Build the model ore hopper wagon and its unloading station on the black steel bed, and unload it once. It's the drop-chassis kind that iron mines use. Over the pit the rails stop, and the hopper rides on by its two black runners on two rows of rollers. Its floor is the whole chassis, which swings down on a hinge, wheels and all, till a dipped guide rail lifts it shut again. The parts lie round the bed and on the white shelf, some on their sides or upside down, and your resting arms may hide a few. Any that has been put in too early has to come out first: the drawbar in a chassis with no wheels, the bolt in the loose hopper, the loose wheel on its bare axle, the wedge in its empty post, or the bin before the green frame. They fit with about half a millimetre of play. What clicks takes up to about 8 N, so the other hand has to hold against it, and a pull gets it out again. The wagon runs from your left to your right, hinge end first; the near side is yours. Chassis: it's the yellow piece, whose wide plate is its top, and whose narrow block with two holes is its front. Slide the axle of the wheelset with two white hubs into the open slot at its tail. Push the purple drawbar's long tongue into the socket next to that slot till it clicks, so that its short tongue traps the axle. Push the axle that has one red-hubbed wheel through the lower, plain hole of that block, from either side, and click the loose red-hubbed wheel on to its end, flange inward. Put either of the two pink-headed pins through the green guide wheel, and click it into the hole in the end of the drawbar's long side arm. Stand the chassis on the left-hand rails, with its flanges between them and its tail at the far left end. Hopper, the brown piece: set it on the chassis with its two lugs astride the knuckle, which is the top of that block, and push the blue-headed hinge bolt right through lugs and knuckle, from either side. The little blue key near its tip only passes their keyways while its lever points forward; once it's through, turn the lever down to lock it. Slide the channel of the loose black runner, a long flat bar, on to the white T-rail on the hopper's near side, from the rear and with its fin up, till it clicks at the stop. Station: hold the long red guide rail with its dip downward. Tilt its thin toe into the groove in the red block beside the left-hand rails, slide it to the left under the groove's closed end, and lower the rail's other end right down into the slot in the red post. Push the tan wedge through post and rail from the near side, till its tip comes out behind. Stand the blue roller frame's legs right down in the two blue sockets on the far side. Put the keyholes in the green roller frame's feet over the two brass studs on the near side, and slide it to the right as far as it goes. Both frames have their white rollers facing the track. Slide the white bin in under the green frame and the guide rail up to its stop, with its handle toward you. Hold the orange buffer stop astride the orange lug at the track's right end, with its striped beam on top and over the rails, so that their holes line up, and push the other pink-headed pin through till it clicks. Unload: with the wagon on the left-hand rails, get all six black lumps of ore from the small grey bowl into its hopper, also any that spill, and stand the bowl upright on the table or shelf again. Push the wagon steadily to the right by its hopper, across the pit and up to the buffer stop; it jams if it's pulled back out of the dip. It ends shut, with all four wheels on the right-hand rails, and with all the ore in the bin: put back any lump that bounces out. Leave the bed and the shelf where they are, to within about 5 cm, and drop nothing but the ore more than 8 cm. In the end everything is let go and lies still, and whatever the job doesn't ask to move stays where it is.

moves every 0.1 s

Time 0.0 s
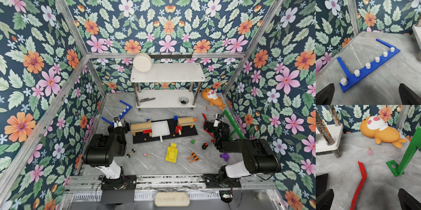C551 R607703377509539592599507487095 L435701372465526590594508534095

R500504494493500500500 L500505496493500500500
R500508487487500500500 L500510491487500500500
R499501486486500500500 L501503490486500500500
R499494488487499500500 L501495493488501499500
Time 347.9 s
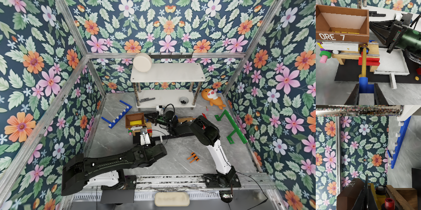C551 R483689380406499533499600500005 L490686337490550586598493516023

L504515504499500504490
L502510504499500504490
L501508504498500504490
L499508504498500504490
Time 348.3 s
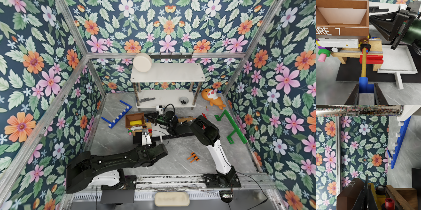C551 R483689380406499533499600500005 L490690338486551585599498517023

L500505504
L503505504
L503505504
L503504505
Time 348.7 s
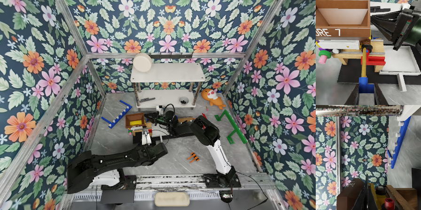C551 R483689380406499533499600500005 L489691339485551585598500518023

L502503505
L503503505
L503503505499501500490
L504503505
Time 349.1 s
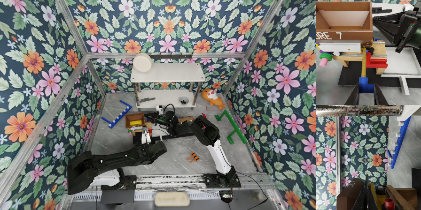C551 R483689380406499533499600500005 L488691341483550585598501519023

L504503504
L504503504
L505503503498502498490
L505503502498502498490
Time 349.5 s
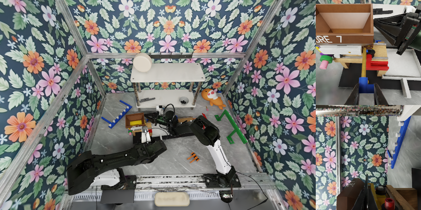C551 R483689380406499533499600500005 L488691342482550585598502519023

L506503501498502498490
L506504500498502498490
L506504500498502498490
L506504500498502498490
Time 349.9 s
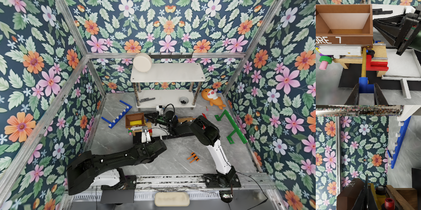C551 R483689380406499533499600500005 L488691342483550585598502519023

L506504499498502498490
L504503499498502498490
L502503499
hold
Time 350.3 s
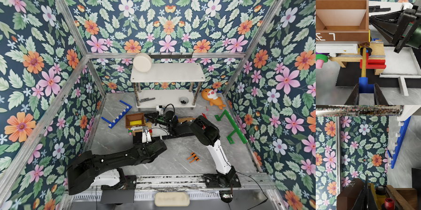C551 R483689380406499533499600500005 L489692342485552584599501517023

hold
hold
L500498501
L500498501
L500498500
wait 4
L500497502
L500497503501499499490
L500497503
L501497503
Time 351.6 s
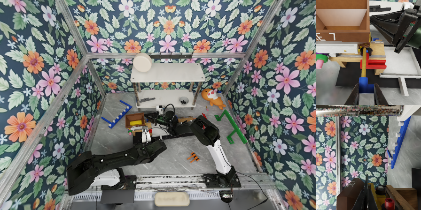C551 R483689380406499533499600500005 L489692342485552584599500517023

L501498502
L502497502
L502498502
L502498502
L502498502
L501498502
L501498502
L501498501
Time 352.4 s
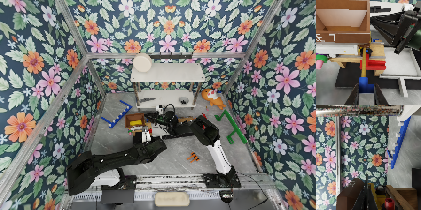C551 R483689380406499533499600500005 L489692342485552584598499518023

L501498501
L501498501
L501498501
hold
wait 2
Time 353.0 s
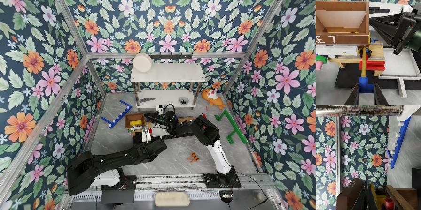C551 R483689380406499533499600500005 L489691343485552584598499517023

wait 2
L500501501
L500501502
L500501502
hold
L501501500499500499490
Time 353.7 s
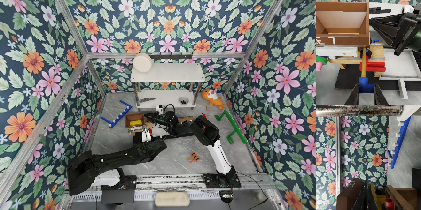C551 R483689380406499533499600500005 L489691343485551584598500518023

L502501500
L502501501
L502501501
L501501501
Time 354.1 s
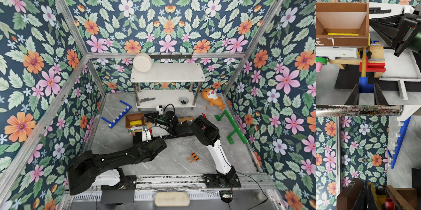C551 R483689380406499533499600500005 L489691344484551584598500518023

L502501501
L502501502499502498490
L503500503
L503500504
